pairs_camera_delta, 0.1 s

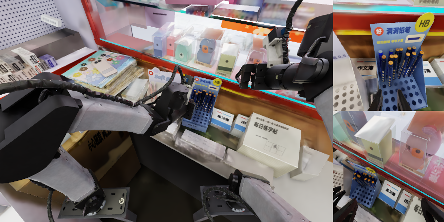R 268 -106 435, -2 -24 97, 100 -1 1, 93. L 94 -41 573, 53 -31 79, 83 39 -40, 23. Camera 454, 1 -65 -76

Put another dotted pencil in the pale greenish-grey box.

R: position x=+0 y=+0 z=+0 grip=+1 | L: position x=+3 y=-7 z=-5 rotation rx=+1.2 ry=+1.1 rz=-0.9 grip=+1
